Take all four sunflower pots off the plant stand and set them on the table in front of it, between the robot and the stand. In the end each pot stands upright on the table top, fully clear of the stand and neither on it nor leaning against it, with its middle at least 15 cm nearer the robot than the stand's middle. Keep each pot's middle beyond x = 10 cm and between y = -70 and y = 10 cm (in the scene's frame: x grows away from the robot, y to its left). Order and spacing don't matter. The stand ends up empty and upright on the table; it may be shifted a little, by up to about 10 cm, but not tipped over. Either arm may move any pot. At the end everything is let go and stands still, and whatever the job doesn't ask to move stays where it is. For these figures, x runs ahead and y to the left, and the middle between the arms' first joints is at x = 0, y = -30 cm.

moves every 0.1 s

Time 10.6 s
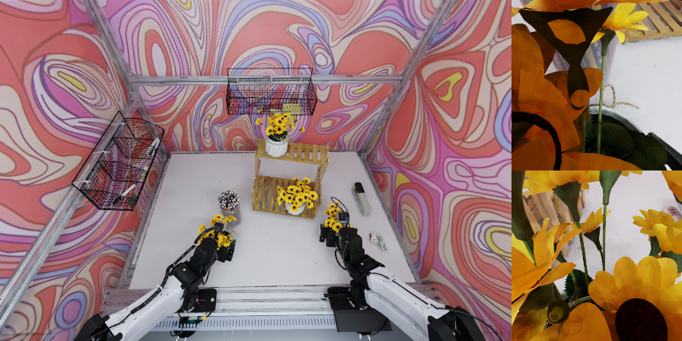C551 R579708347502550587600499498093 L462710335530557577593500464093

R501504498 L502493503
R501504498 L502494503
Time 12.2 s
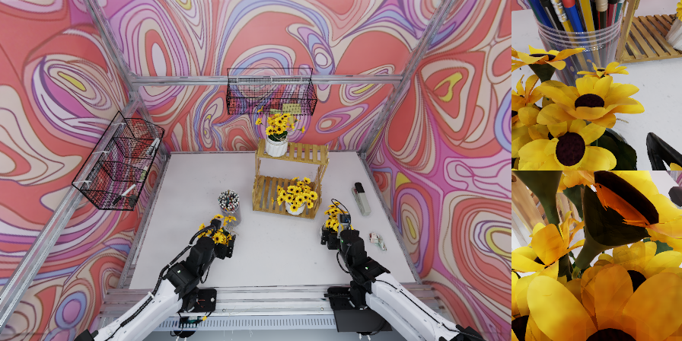C551 R580707344502550586600498498093 L462701335532550581593497464093

R499475491 L491494481493500506500
R500471487 L489486476493500506500
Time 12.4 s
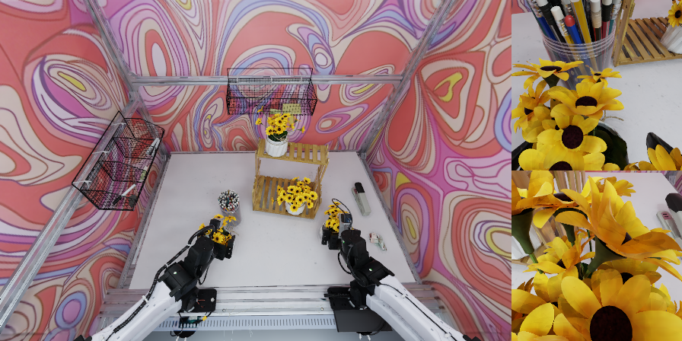C551 R579702342502550587600498499093 L462696333533550580593497464093

R501467484 L486478473493500506500
R502451481 L485462475493499506500
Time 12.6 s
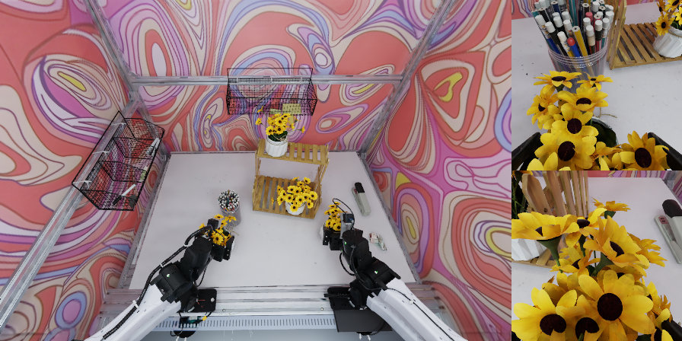C551 R578697340501549587600499500093 L462689330534550580593496463093

R504440479498502501500 L484453478492498507500
R503430487497502500500 L493456487492499507500
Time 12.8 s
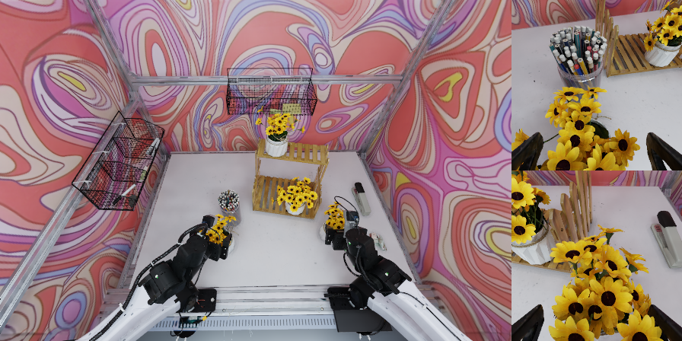C551 R578685338499549587600500501093 L461676328535549580593495463093

R502429495497501500500 L502465496491500508500
R493439510497497499500 L520483507492504509500
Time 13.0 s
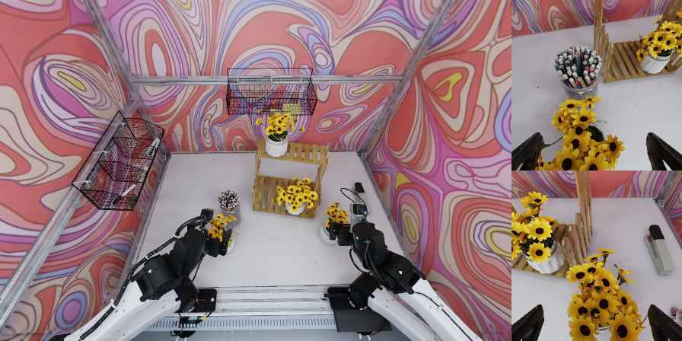C551 R577673338499549587600500501093 L463668328534552579593496462093

R483447521498492499500 L536490515494507508500
R471453531500487499500 L550502520497510505500
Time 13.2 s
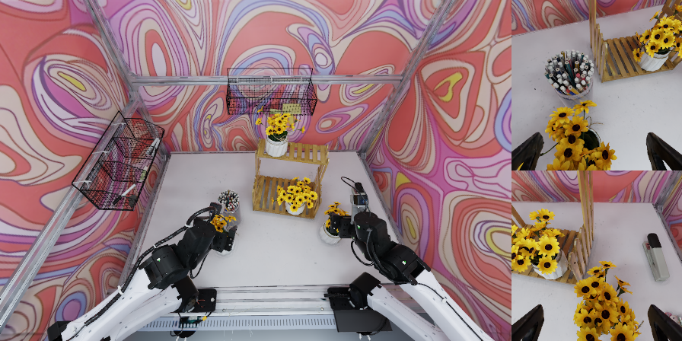C551 R576666341499551586600498502093 L468667331534557575592499460093

R462453537502483500500 L559506523501511501500
R453452542504481502500 L563516523503512498500
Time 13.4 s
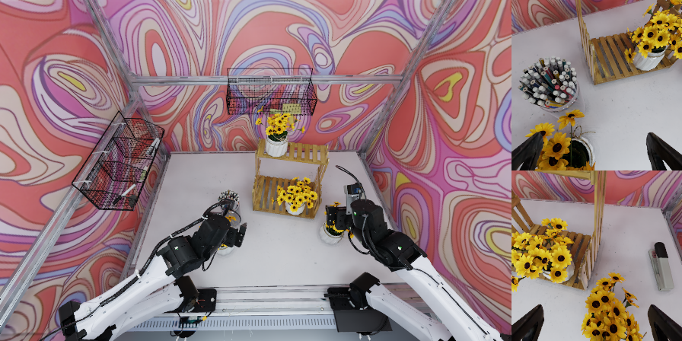C551 R570661346494554584600496509093 L477669335535559573590500456093

R449449545507480504500 L566522523505513496500
R446449546509480505500 L564532521505513496500
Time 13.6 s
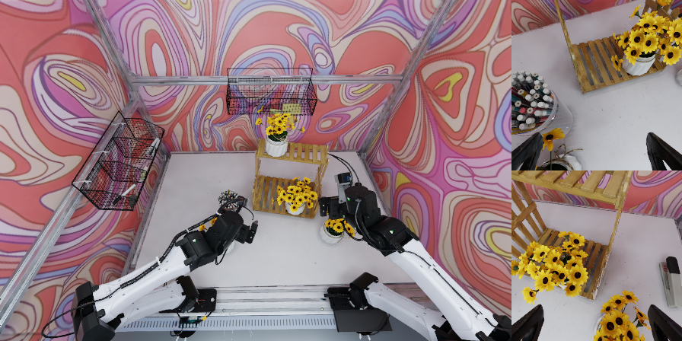C551 R565658352489554583599496516093 L485672339538558572588500453093

R445449546509481506500 L562542519504513496500
R443450545510482506500 L560545516504513495500
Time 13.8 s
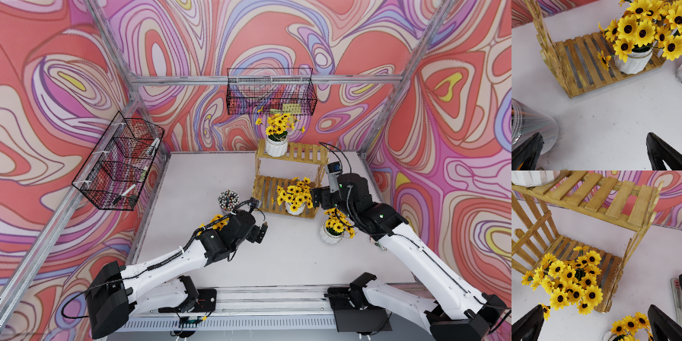C551 R555653361481554582597497525093 L496683343542559569585502447093

R441449546510482506500 L559543516505513494500
R443455542509483506500 L554540513505512494500
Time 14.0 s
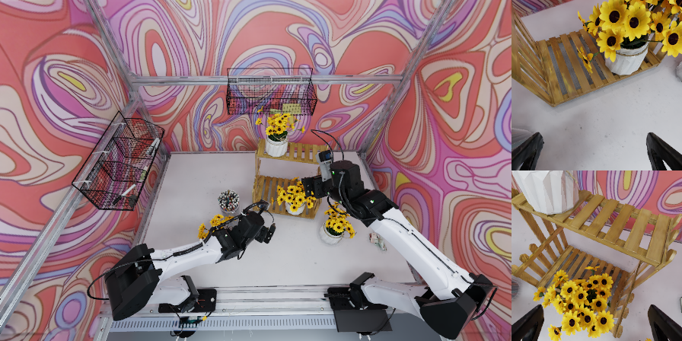C551 R548647368475552581595497531093 L504692347545559567582501443093

R445459538508483506500 L549537510505511494500
R455465529508486505500 L539527506505509494500
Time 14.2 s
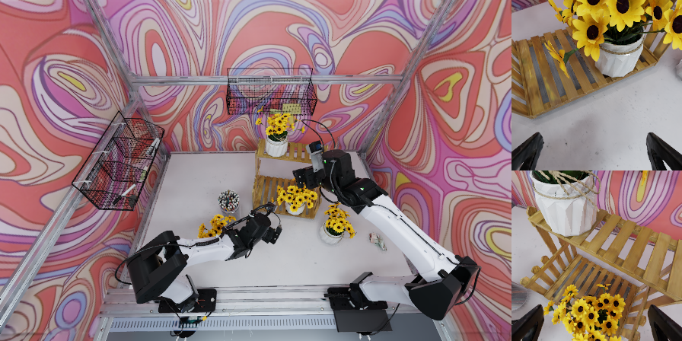C551 R540644374469551580593498537093 L511699349548558566580501440093

R463469522507488505500 L531520503504508495500
R476475512507491504500 L519508501504506495500
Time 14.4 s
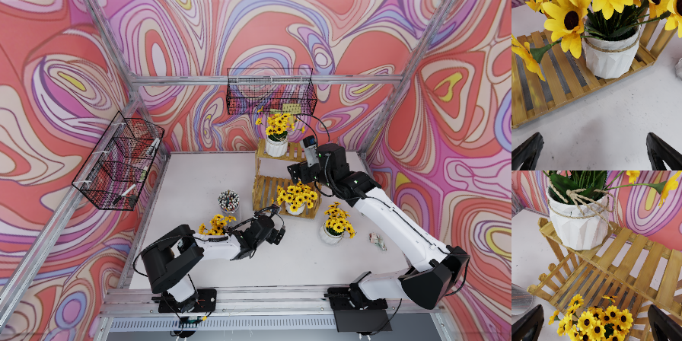C551 R536642377465550579591498541093 L515703350551556566579500439093

R484478507506494504500 L512501499503505496500
R489481503505495504500 L507498497502504498500
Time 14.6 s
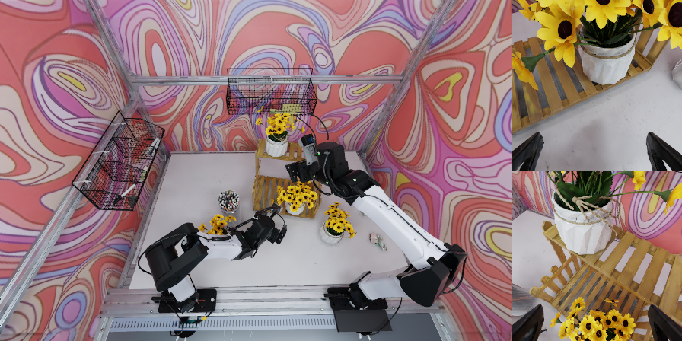C551 R535641377464550579591498542093 L517702351553553566579499438093

R490482503505496504500 L504502495501504500500
R491483503505496504500 L502505494500504501500
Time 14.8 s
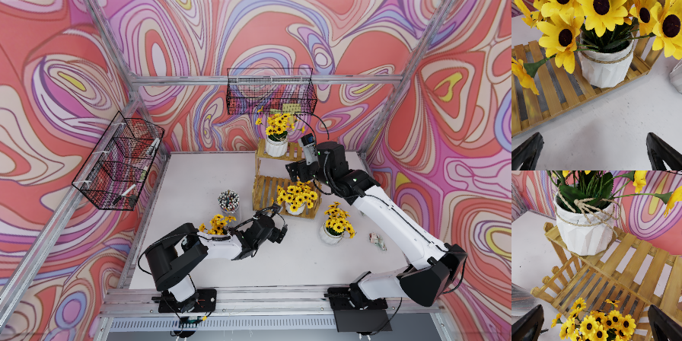C551 R535641377464549579590498543093 L517701351554552567578499438093

R491484504505496503500 L502506494499504502500
R492485503505497503500 L501507494499503502500
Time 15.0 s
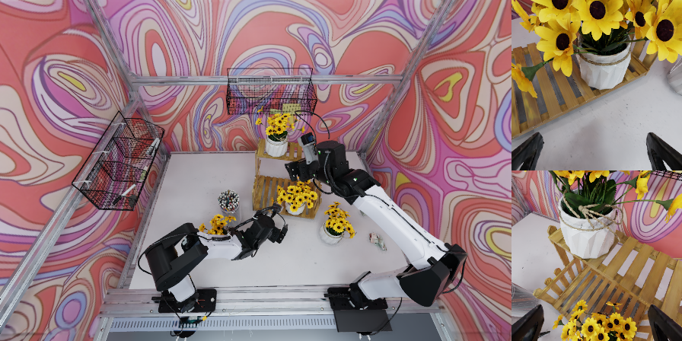C551 R534640377462548579590498544093 L518701351554551567578499437093

R494489503504498503500 L499508494499502502500
R497495502 L498508496
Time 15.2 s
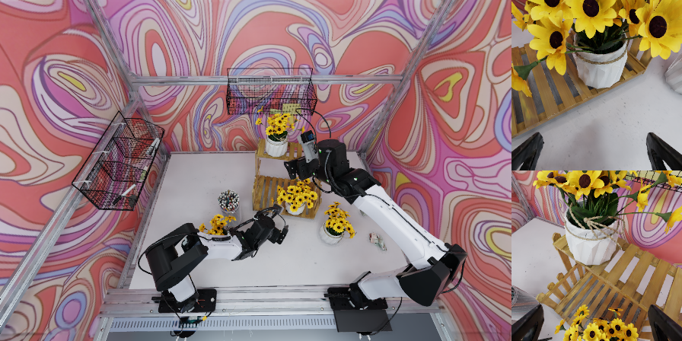C551 R533637378460545580589499545093 L518701350555552565577499436093

L497507497
L498504499
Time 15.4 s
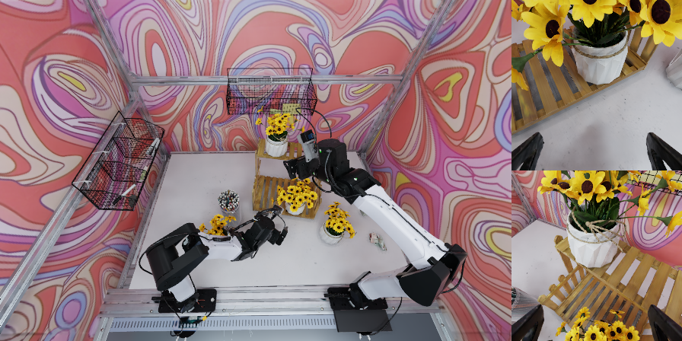C551 R532636378459544580589499546093 L518703350555553565576500436093

R501502500
R501502500
R501502500
R501502500
R501502500
R501502500
R501502500
R501502500
R501502500
R501502500
R501502500
R501502500
R501502500
R501502500
R496502507 L507499507
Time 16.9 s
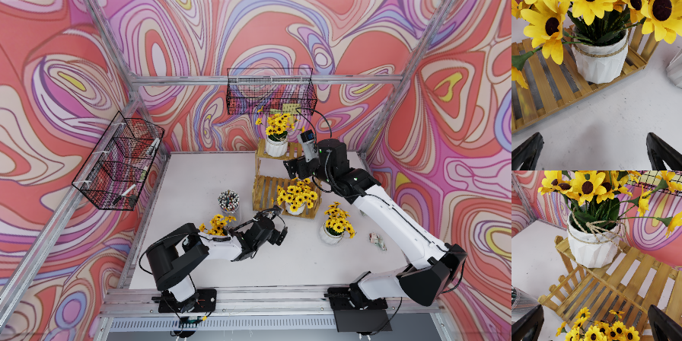C551 R532636378459544580589499546093 L518703349555553565576500436093

R492503514 L513500514
R483503529499499499500 L526498528
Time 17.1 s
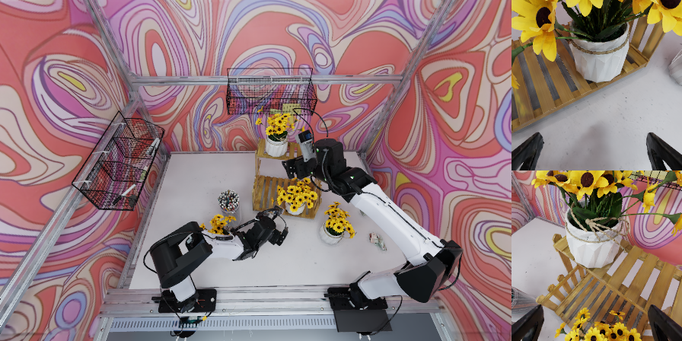C551 R531638380460545579589499546093 L518705350554554564576500435093

R477498540 L538493540
R474493545 L541491547501499499500
